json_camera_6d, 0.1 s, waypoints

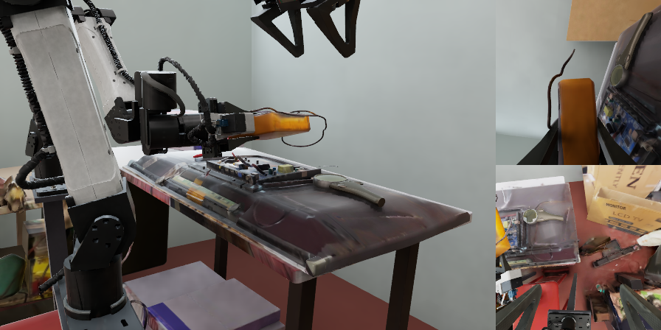R 89 -146 555, 43 79 43, 48 20 -85, 94. L 6 -71 829, 91 -9 41, 9 100 1, 38. Camera 296, 0 -97 -24
{"right": {"position": [0.089, -0.146, 0.555], "rotation": [0.764, -0.573, 0.296, 0.483, 0.203, -0.852], "gripper": 0.094}, "left": {"position": [0.006, -0.071, 0.829], "rotation": [0.405, -0.023, -0.914, 0.088, 0.996, 0.014], "gripper": 0.038}}

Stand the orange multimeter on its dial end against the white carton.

{"right": {"position": [0.088, -0.146, 0.555], "rotation": [0.764, -0.573, 0.296, 0.483, 0.203, -0.852], "gripper": 0.094}, "left": {"position": [0.002, -0.105, 0.836], "rotation": [0.408, -0.122, -0.905, 0.165, 0.985, -0.059], "gripper": 0.000}}
